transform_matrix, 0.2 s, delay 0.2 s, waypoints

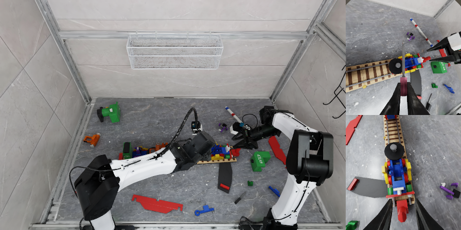R 364 -235 103, 4 68 -73, 100 -7 -1, 40. L 294 -64 174, 61 -39 -69, -20 -92 34, 12. Camera -120 65 888, 64 -1 -77, 0 -100 1
right matrix: 0.059 0.997 0.045 0.364 0.728 -0.074 0.682 -0.235 0.684 -0.008 -0.730 0.103; gripper: 0.040
left matrix: 0.768 -0.197 0.610 0.294 0.070 -0.920 -0.387 -0.064 0.637 0.340 -0.692 0.174; gripper: 0.012

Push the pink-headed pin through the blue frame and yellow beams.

right matrix: -0.029 0.999 -0.043 0.357 0.665 0.052 0.745 -0.238 0.746 -0.007 -0.666 0.093; gripper: 0.041
left matrix: 0.733 -0.077 0.676 0.249 0.260 -0.887 -0.383 -0.088 0.629 0.456 -0.630 0.157; gripper: 0.000
